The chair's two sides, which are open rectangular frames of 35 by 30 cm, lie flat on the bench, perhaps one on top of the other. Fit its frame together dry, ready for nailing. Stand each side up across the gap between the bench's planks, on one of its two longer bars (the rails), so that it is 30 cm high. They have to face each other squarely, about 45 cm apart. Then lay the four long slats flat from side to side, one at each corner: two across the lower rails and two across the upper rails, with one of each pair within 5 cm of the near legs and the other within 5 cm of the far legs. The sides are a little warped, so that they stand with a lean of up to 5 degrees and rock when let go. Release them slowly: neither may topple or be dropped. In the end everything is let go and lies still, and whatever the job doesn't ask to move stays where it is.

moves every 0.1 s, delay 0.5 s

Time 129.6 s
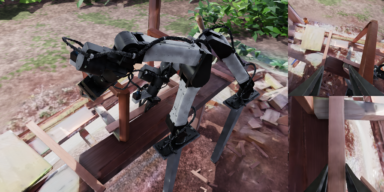C543 R495703436455584469437495577038 L451618384439571535549499587059

R519509483494497496490
R519508483494497495490
R519508483494497495490
R519508483494497495490
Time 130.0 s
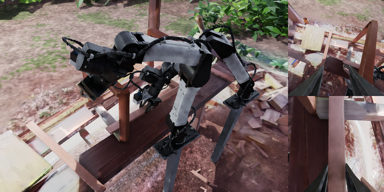C543 R496703435454583469437494577038 L451618384439571535549499587059

R519508483494497495490
R519508483494497495490
R519508483495497494490
R518508485495497493490
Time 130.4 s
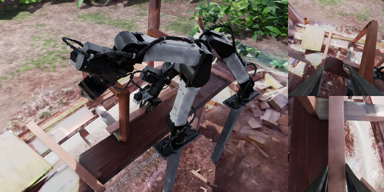C543 R496703435454583469437494577038 L451618384439571535549499587059

R516508488496497493490
R500500500500500500490
R500500500
hold
hold
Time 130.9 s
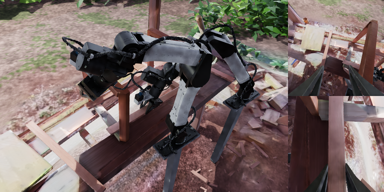C543 R497703433452582467436494577038 L451618384439571535549499587059

hold
R501496501500500499490
R503491500
R506491499499499497490
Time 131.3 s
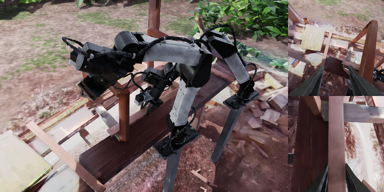C543 R497703432453581466436495577038 L451618384439571535549499587059

R509490498498499495490
R509492499498499495490
R508493501499499496490
R506495502500500497490
R505497503
R504498504
R504500504
R504501504
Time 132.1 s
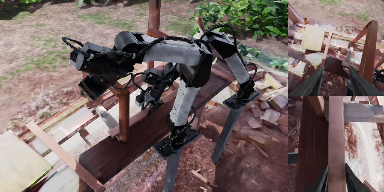C543 R498703430455582465435497576038 L451618384439571535549499587059

R504502504
R505502504
R505502504500500497490
R506503504500500497490
R505502504500500497490
R505502504500500497490
R505502504500500497490
R504502503
R504502503
R504501503
R504501503
R503501503
R503501503
R503501502
R502501501
R502502502
R501501502
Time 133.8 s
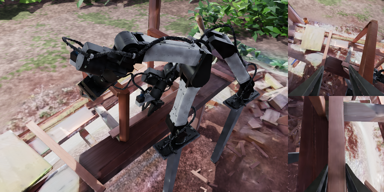C543 R499703430456582464435499576038 L451618384439571535549499587059

R501501502
R501501501
R501501502
R501501502
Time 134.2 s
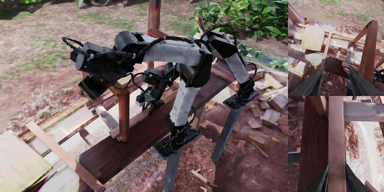C543 R499703430456582463435499576038 L451618384439571535549499587059

R501502501
R501501501
R501501502
hold
R501501501501500500523
R500501501501500500523
R500501501501500500521
R487494500500500506500
R482491500500500509500
R481491500500500509500
R482491500500501509500
R482491500500501509500
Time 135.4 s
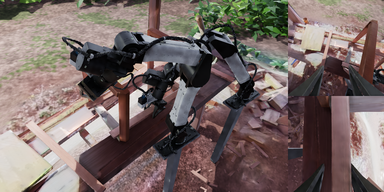C543 R504705430464586463435505575059 L451618384439571535549499587059

R483492500500501508500
R486493500500501507500
R490495500500501505500
R494497500
R497499500
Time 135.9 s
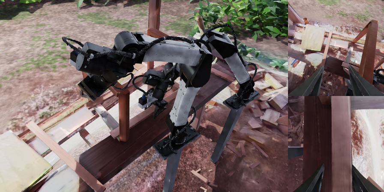C543 R504705430464586463434505575060 L451618384439571535549499587059

hold
hold
hold
hold
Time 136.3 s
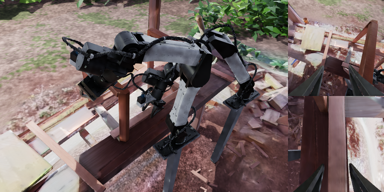C543 R501704430459583464434500575060 L451618384439571535549499587059

hold
R501491500 L492512498500501500500
R501481500 L484524495500503500500
R501480500 L483525494
R502466501 L477530493500504502500
R502454502500501500500 L474531491500504504500
R502443503 L472533491500505505500
R503435507500504502500 L470534491500506506500
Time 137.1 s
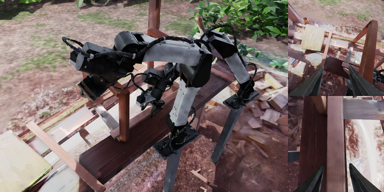C543 R500704430458583464435500576060 L451619384440572535549499587059

R508436511500507501500 L469533492501506507500
R514440514500508499500 L470532493501506507500
R512454513500507498500 L475522495500506507500
R513455517500508498500 L476522496500506507500
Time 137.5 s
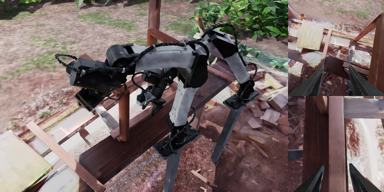C543 R501700430460584464435501576060 L446630382443574536549496587059

R516455519500510497500 L476525496501506507500
R519449522501512497500 L475533495501506507500
R515453518501510499500 L479528496501505505500
R517451518501510500500 L479527495501505506500
